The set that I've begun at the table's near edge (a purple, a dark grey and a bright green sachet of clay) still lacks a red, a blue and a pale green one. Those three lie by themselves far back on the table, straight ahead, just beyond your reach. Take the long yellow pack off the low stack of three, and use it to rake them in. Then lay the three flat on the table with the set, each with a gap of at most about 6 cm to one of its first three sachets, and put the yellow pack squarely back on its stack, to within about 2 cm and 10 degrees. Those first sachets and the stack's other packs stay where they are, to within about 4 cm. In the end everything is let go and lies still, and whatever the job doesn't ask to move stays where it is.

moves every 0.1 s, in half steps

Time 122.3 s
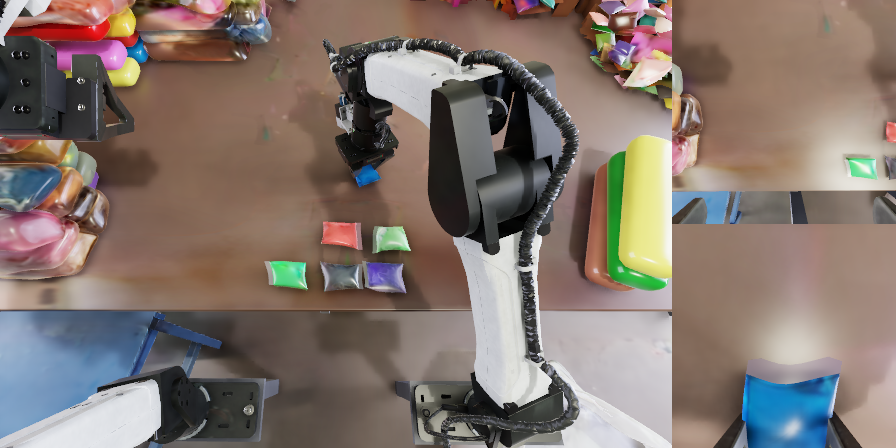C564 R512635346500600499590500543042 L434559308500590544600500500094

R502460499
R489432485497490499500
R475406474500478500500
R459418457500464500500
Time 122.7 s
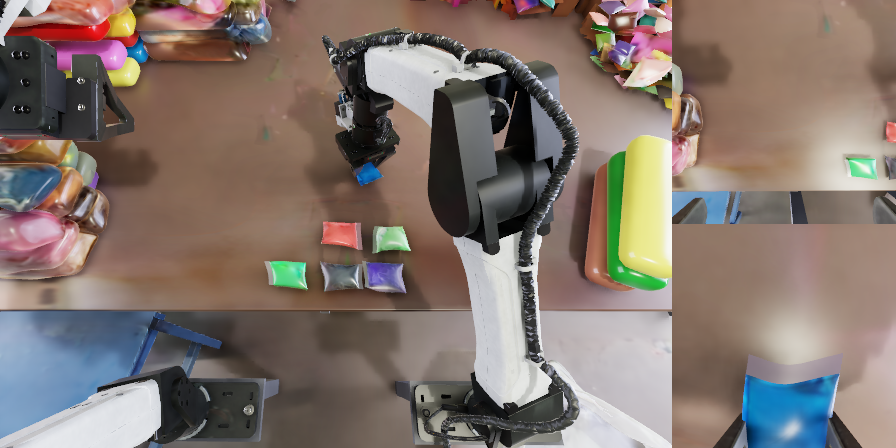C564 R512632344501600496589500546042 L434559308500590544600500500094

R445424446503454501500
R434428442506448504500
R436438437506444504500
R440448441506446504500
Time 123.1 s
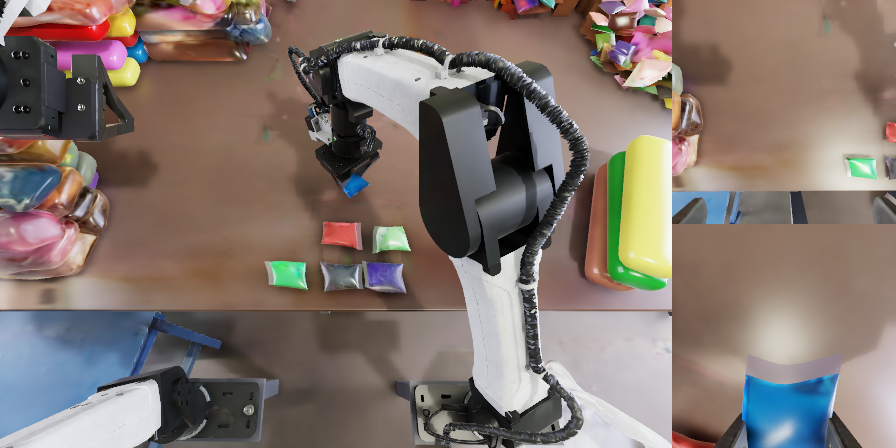C564 R503628334503600494575501566042 L434559308500590544600500500094

R440452450507446506500
R435454455510446507500
R434452456510444508500
R433450454510444508500
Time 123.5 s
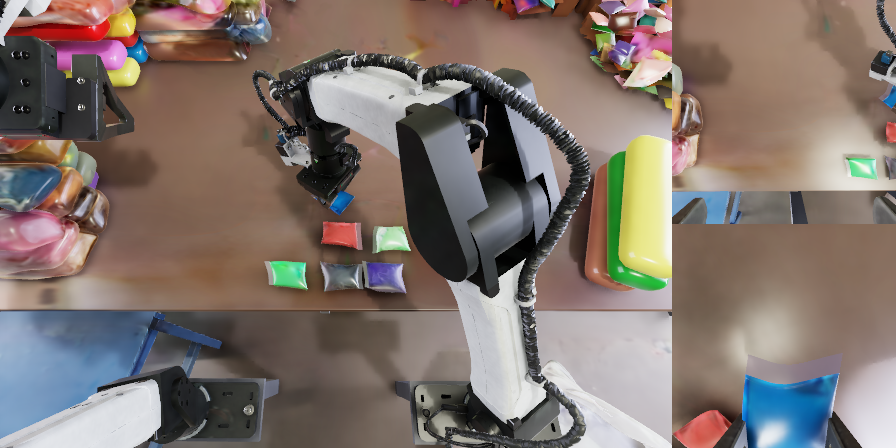C564 R495629325505600493556503583042 L434559308500590544600500500094

R434450456511444510500
R434452456511446510500
R434452456511446510500
R437454458509448509500
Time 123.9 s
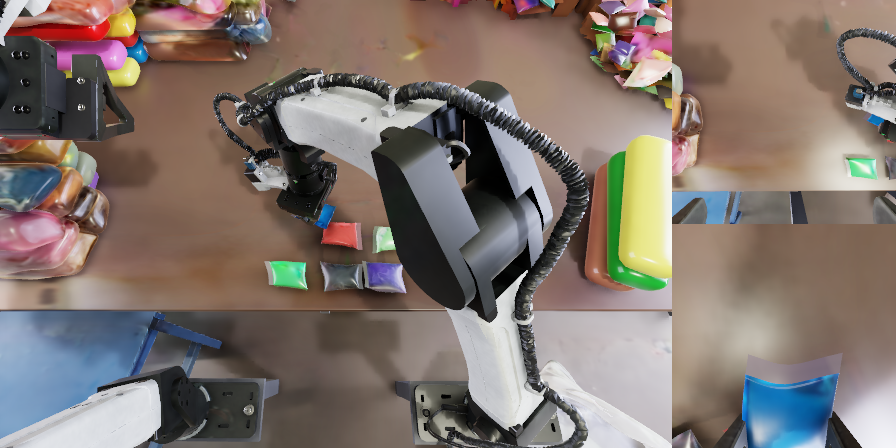C564 R487628317505600494532504595042 L434559308500590544600500500094

R443454462509454509500
R453454469509460509500
R465454481509472509500
R469452485509476509500
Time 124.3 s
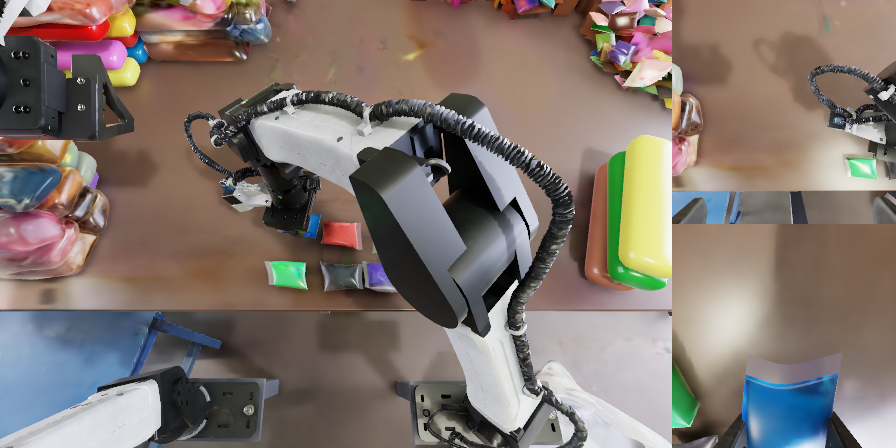C564 R481628311505600495515504599042 L434559308500590544600500500094

R470452487509480509500
R469452485509480509500
R469452485509480509500
R470452487509482509500
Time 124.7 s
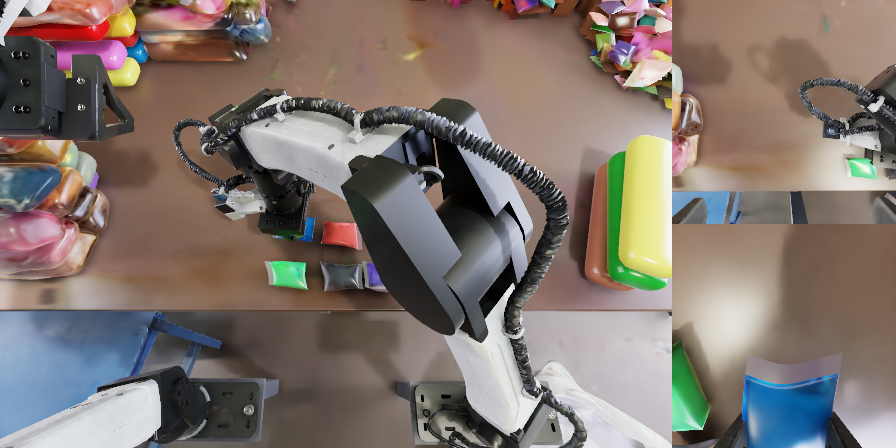C564 R479628309505600495508505600042 L434559308500590544600500500094

R473452488509482509500
R473452488509482509500
R474452490509486509500
R478452495509488509500
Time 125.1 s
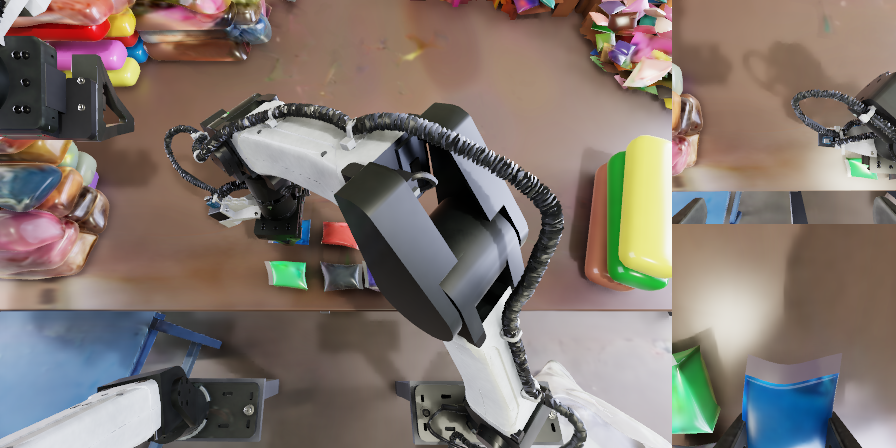C564 R477628307505600495502505600042 L434559308500590544600500500094

R481452498509492509500
R485452500509494509500
R483452501509494509500
R483452501509494509500
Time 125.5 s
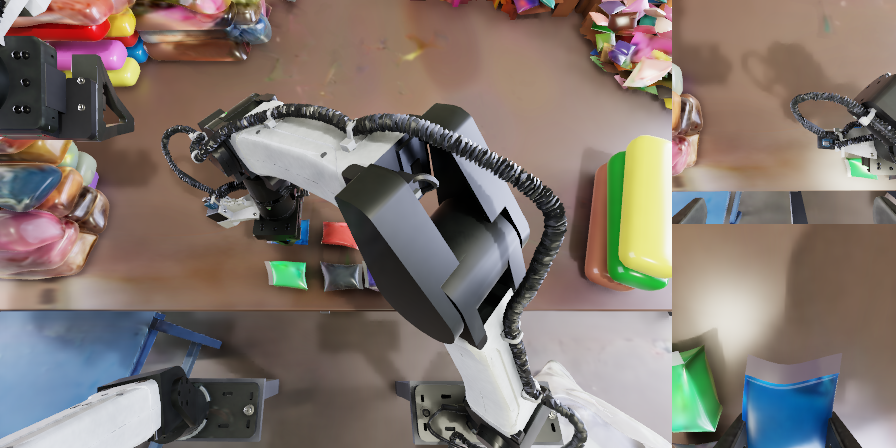C564 R477627307504600496500504600042 L434559308500590544600500500094

R485458500509496509500
R489470501505498506500
R495486502
hold
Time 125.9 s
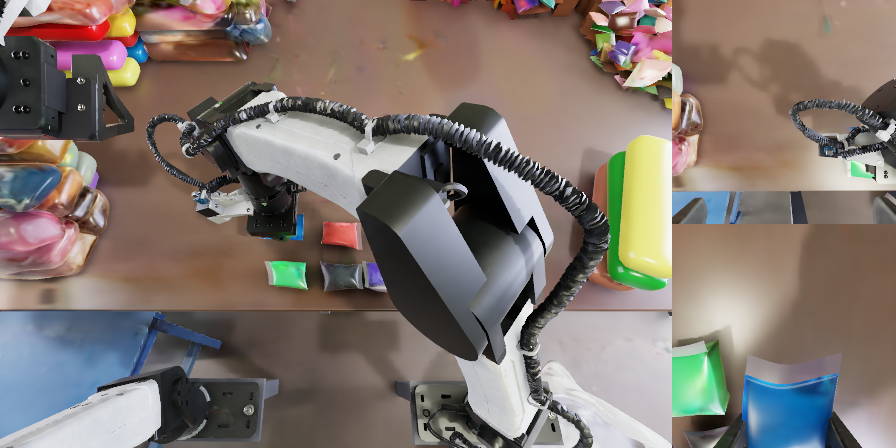C564 R475622307501600499499501600042 L434559308500590544600500500094

hold
hold
R500504500
R502506499
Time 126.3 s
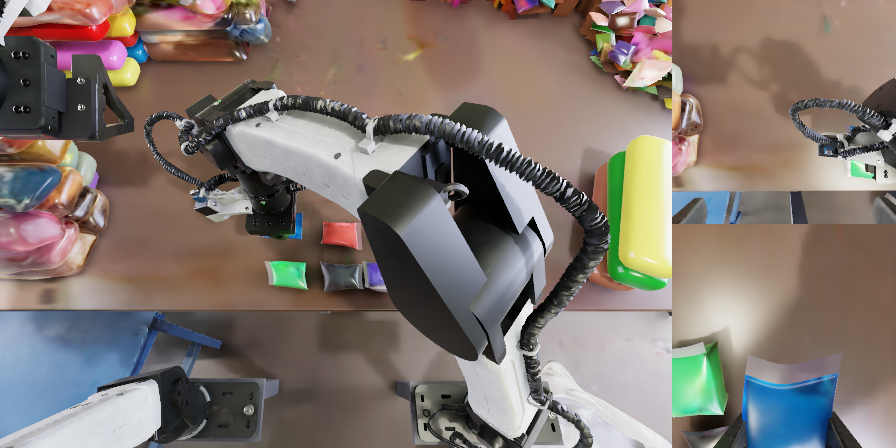C564 R475621307500600500499500600042 L434559308500590544600500500094

R504506498
R504506498
R504506498
R504506498
R503508497
R501506497
R502506499
R502506499
R502506499
R501506497
R501506497
R501506497
R502506499
R500504500
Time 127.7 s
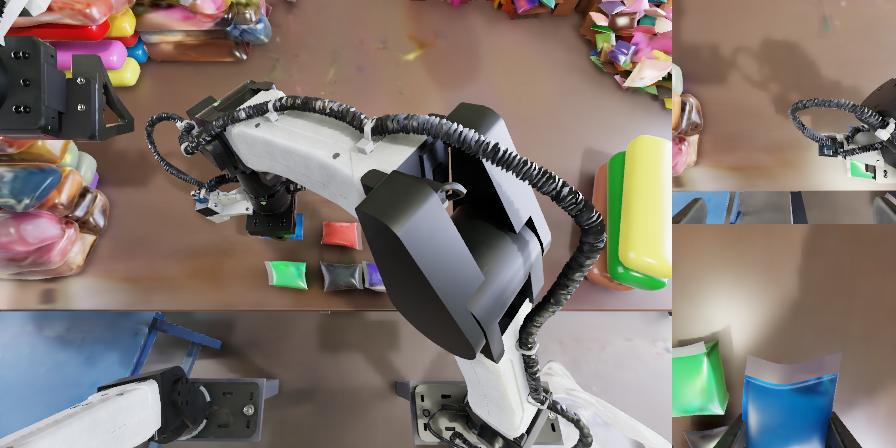C564 R475622307501600499499501600042 L434559308500590544600500500094

hold
hold
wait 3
R500528500
R500560500
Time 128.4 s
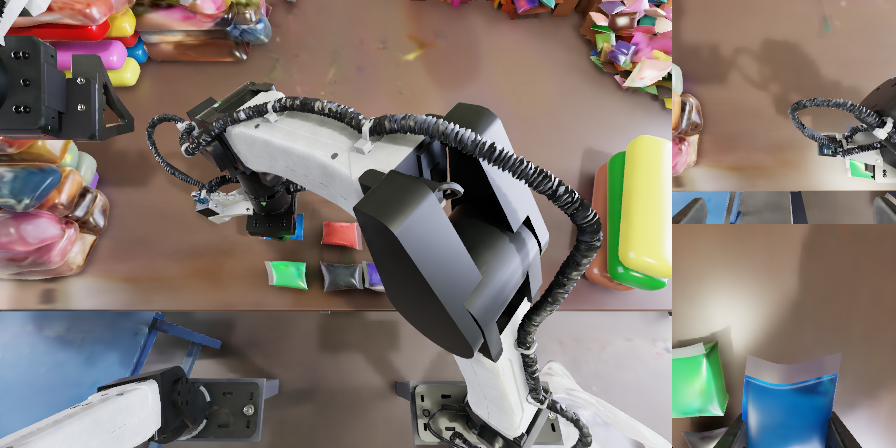C564 R475623307501600499499501600042 L434559308500590544600500500094

R499562498
R498558501
R494542505
R491524509504500505500
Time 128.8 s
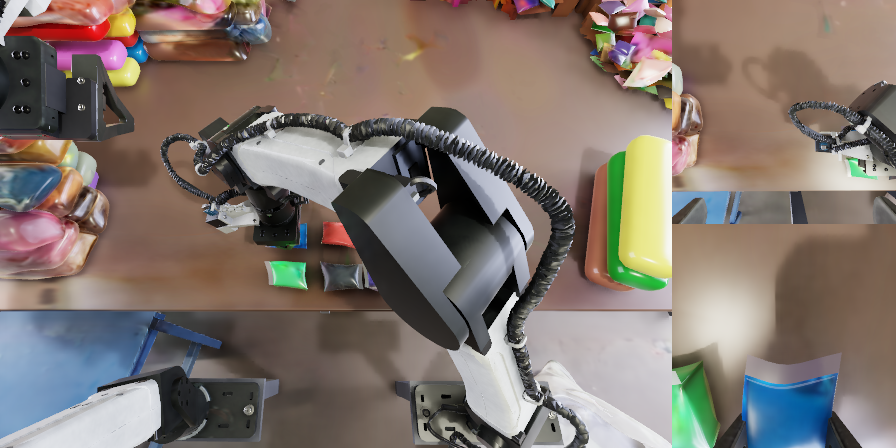C564 R476631306503600498499502600042 L434559308500590544600500500094

R494518505
R495514504503500503521
R496512502502500504521
R498512501501500502511
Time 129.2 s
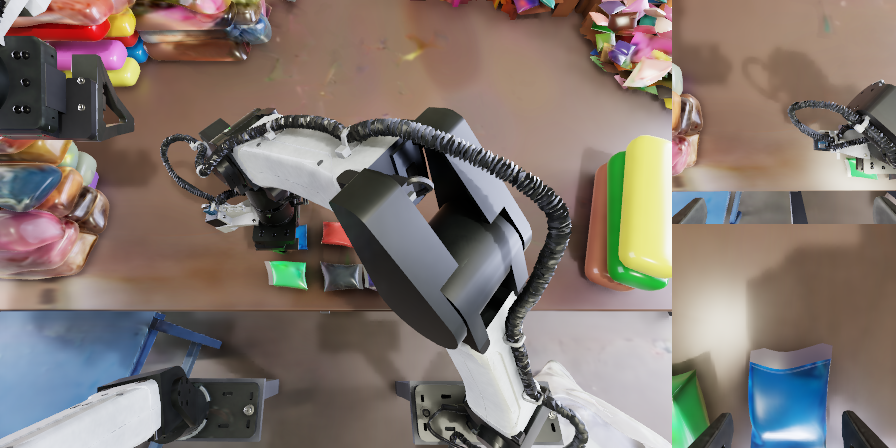C564 R475631307502600499499501600062 L434559308500590544600500500094

R500510500
R500508500
R500506500
R500484500
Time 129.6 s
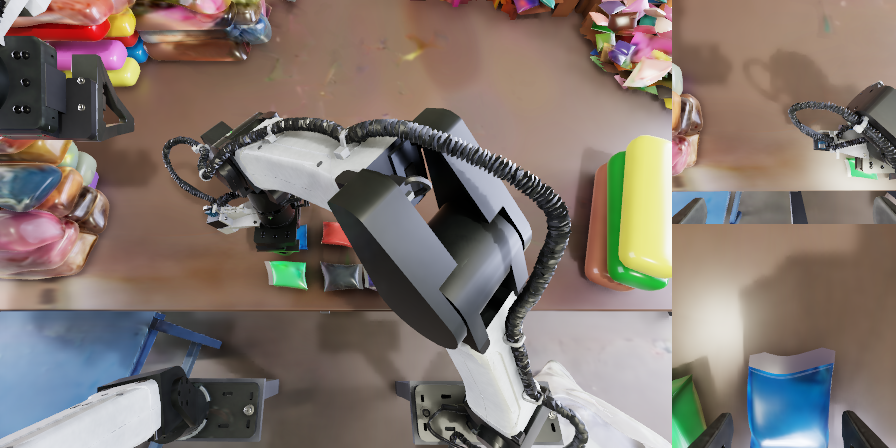C564 R475632307501600499499501600062 L434559308500590544600500500094

R498460501
R498422501
R498382501
R500354500
